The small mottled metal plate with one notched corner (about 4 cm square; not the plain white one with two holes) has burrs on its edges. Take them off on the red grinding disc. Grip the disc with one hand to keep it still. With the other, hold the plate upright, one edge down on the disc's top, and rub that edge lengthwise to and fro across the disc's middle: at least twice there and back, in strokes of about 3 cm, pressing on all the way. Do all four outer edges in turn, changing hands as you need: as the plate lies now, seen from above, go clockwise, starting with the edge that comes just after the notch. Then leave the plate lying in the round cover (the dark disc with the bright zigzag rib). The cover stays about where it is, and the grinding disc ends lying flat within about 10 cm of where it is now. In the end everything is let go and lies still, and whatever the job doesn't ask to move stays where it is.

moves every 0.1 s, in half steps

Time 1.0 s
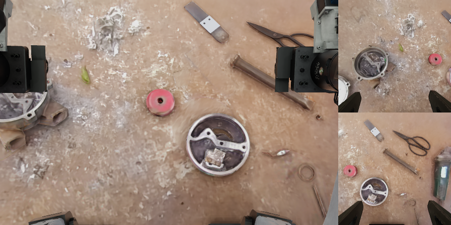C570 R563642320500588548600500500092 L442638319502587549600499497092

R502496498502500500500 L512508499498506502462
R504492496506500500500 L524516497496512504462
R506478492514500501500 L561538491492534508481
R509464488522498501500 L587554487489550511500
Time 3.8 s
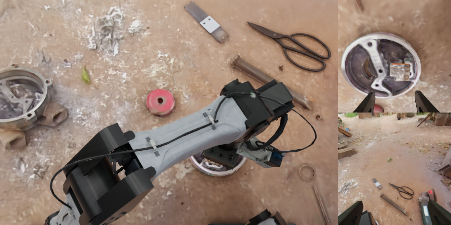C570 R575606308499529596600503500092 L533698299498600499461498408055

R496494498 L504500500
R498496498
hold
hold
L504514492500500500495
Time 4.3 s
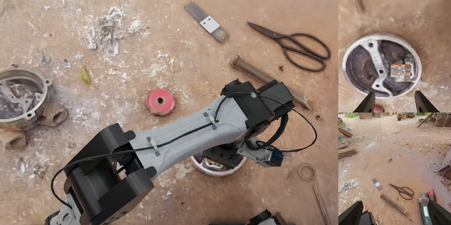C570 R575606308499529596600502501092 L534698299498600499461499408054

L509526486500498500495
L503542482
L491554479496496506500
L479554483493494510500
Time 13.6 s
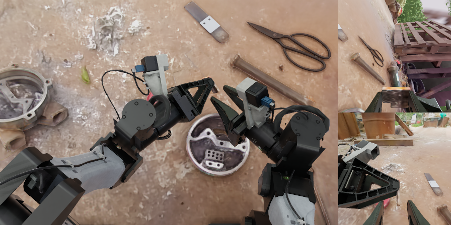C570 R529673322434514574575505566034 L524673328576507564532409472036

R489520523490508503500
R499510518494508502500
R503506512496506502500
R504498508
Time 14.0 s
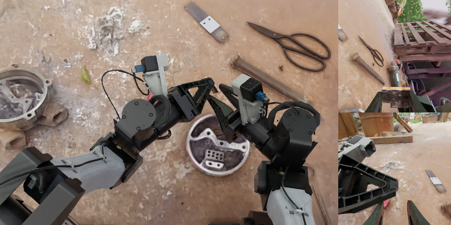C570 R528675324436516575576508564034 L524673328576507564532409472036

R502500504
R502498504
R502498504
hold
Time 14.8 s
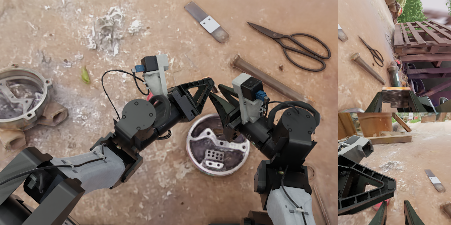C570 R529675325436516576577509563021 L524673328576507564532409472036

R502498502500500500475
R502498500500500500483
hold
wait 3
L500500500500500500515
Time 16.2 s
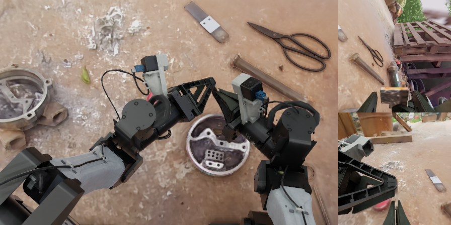C570 R528676324436516575577509563003 L524672328576506564531409471049

R498498502 L479504485
R498500504500498496498 L469514476500500504500
R487512509493486482498 L455538473511504521500
R475522515488474469498 L447564475522510535500
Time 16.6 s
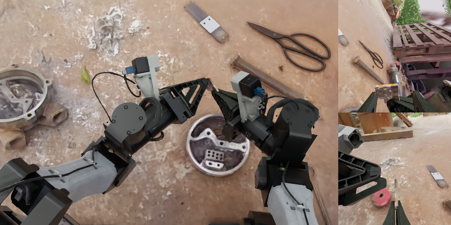C570 R528678325435524572576513564003 L519671327575505566534412467049

R455526523493444450498 L435600482542520564500
R440530529498418438498 L429624484557530587500
R430534534511392443498 L425648482570542602540
R426534538523374455498 L427654476578554607540
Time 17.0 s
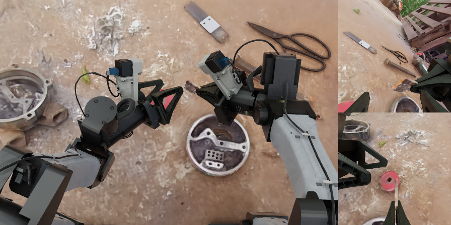C570 R520687329424556534549515586003 L504686331575517564561444444079

R430534536531376478498 L436644470575558594522
R434534536536382498498 L446628467569562582500
R450520527535410510498 L466596464553554557500
R461512520533434518498 L484560471542544538500
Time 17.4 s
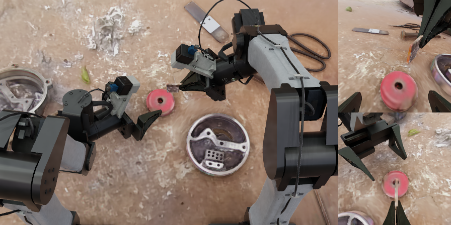C570 R511695334421561492499512599003 L493704330578531554559489420091

R473498509527460518498 L499530478527532520500
R482494505519478515498 L505522478513522511500
R486494499511488513497 L507520480502514504500
R486494497503494510498 L507520482496510502500
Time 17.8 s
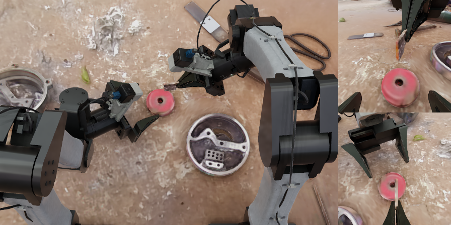C570 R510695335421560489488502599003 L492704329581530551552503415091

R486494497501496510498 L505520484492506500500
R486494497499496510498 L505520484492506500500
R490496497500496508497 L503518486492504498500
R494498498500498506497 L503512490494502498500
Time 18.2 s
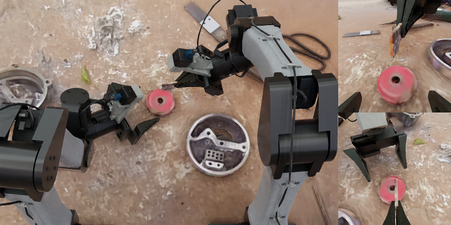C570 R509694335419557488486501599003 L493706328582531548550501413091

L500506492
L500500496
L500500496
L498502496
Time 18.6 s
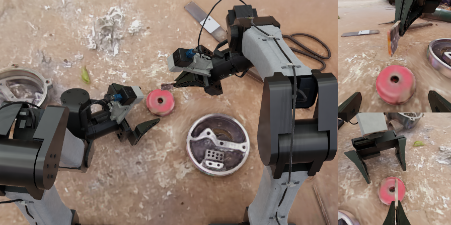C570 R508694335418556488485500599003 L493706328582531547550501413091

L498502496
L498504496
L498504496
L500502496
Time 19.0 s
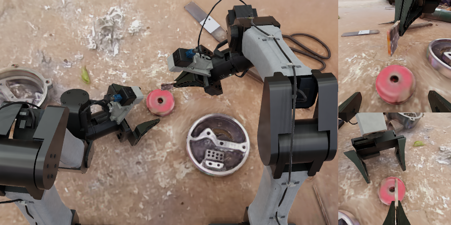C570 R508694335418556488485500599003 L493706327582531547550500413091

hold
hold
hold
hold
R494532496498498496497 L512512509
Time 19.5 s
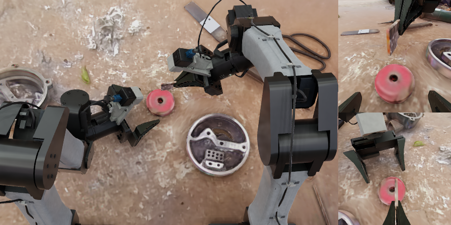C570 R508694335418556488485500599003 L493706327582531548550500413091

R488560493498494494497 L525524515
R491556489496494494497 L537532522
R499540486494498494497 L546524533
R504516494 L536508538
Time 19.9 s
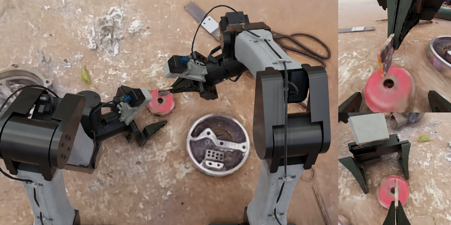C570 R506700334419557485483502598003 L498711328583531546549499413091

R504508498 L522502533
R504506498 L511500523
R504506498 L507500518
R504504498 L507500514502498502493
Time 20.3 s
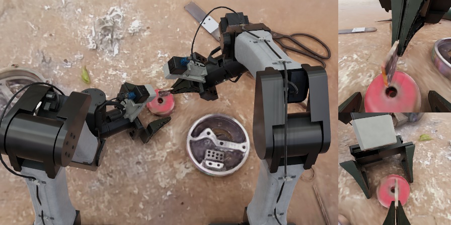C570 R507701334420558485483502598003 L500711330582531547550499413089

L507500514502498502493
L507500514
L507500512
L503500510
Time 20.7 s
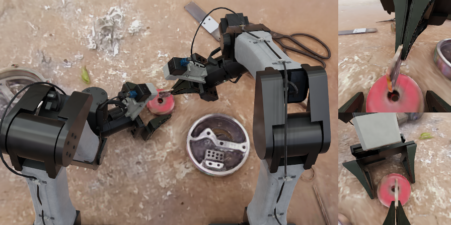C570 R507702334420558485483502599003 L500711331582531548550500414085

L502500506
R478488495504500504497 L502500504500500500460
R457478490508500508497 L502500502500502500460
R453496483500500506497 L500500500500502500460
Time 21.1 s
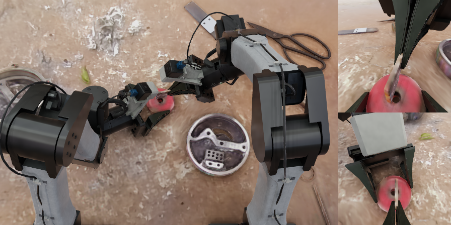C570 R504703333420559487483499598003 L500711332582532548551500414068

R459514482492502504497 L500498498500502500460
R506528502492506492497 L500500496500502500460
R547534521497508482497
R561530523499504482497
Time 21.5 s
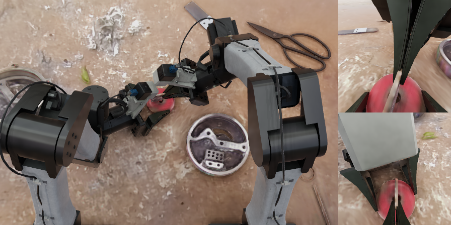C570 R503705333422561487484501599003 L500711332582532548551500414068

R567524524501502486497
R557518521505496490497
R551518519505494490497
R504502502504492500497
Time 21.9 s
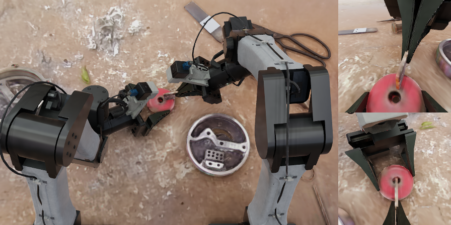C570 R510705334423562487485502599003 L501711332582532548550500414068

R461484488505492510497
R447486483503494510497
R443486481500496508497
R455486485
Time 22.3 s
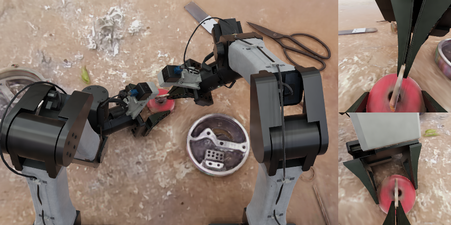C570 R504706332422560486482500598003 L501711332582532547550500413068

R464488492498502502497
R505502510498506494497
R542516528499508488497
R558516529501504488497
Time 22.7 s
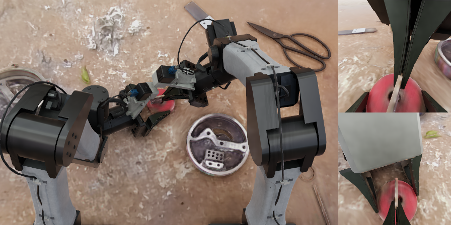C570 R503706332422561486484502599003 L501711332582532547550500413068

R568516530503502486497
R559518523507498490497
R547518519506496492497
R502500502504494502497
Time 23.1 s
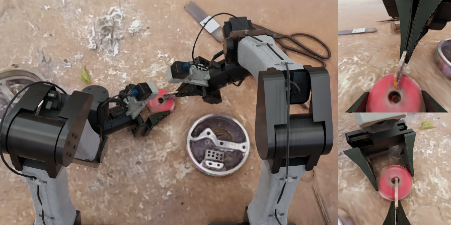C570 R510705334423562488485502599003 L501711332582532547550500413068

R461484486503492510497
R447484483501494510497
R443486481500496508497
R455486487
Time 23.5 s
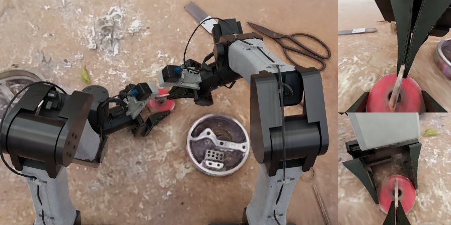C570 R504706332422561486482500598003 L501711332582532547550500413068

R464488492498502502497
R505502510498504496497
R542514528499506488497
R558516529503504488497
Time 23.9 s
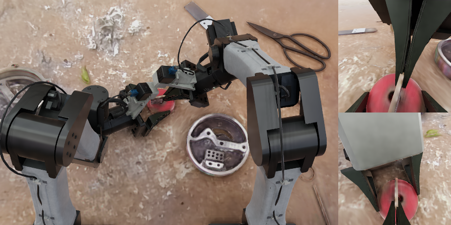C570 R503706332422561486484502599003 L501711332582532547550500413068

R566516532505502488497
R557516523505498490497
R547518519504496492497
R515474519512494505497
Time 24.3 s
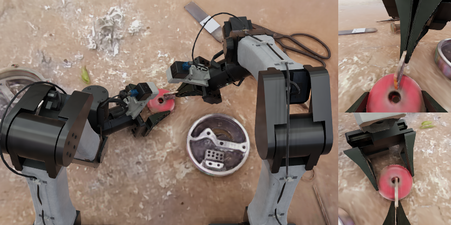C570 R510705334423563487485502599003 L501711332582532547550500413068

R487432519515494517497
R481432521507502514497
R483440523501510510497
R487450517474532501497
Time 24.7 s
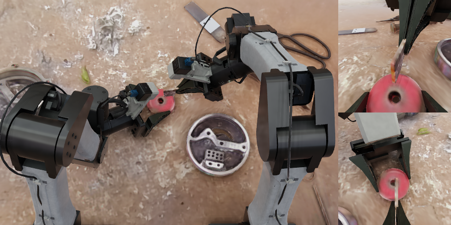C570 R510701335421560488488504599003 L501711332582532547550500413068

R489456513450550493497
R489460511425574486497
R488466507405588481497
R490474505393600476497
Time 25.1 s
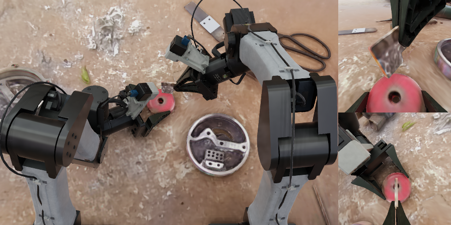C570 R509698335423563492522539589003 L501711332582532547550500413068

R490482503387606474497
R492488504385612473497
R492488504387614474497
R492488502387618474497
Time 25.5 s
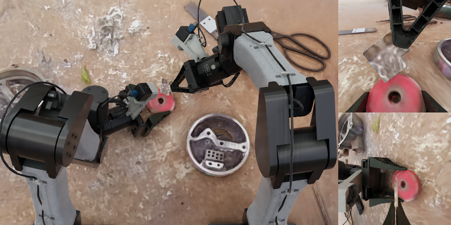C570 R507698334428569493565570531003 L501711332582532547550500413068

R490490499389618474497
R490490499391620474497
R490492501395620472497
R490484499397622472497
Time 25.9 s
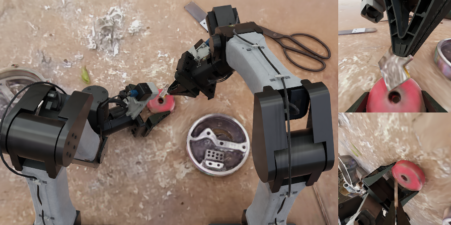C570 R505698332435575491570555453003 L501711332582532547550500413068

R490476499400624470497
R490464501409616473497
R492454504419606473497
R493454512445582479497
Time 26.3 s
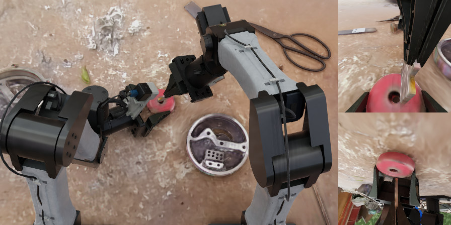C570 R503697329441580487535511407003 L501711332582532547550500413068

R495458516465560484497
R497466516482538491497
R497470514494520494497
R497472514502510496497
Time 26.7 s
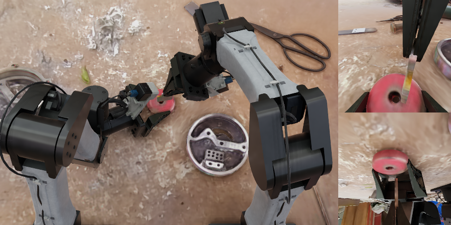C570 R503695329443581487516495401003 L501711332582532547550500413068

R497472514506504498497
R497472516508502498497
R499472516508500498497
R499476512508500498497
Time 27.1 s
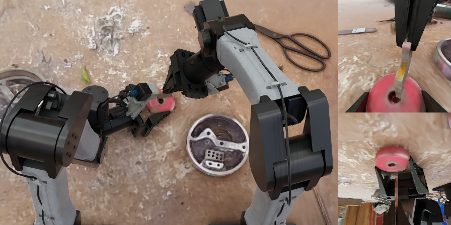C570 R503693330443581489515496401003 L501711332582532547550500413068

R500486506506498498497
hold
hold
hold
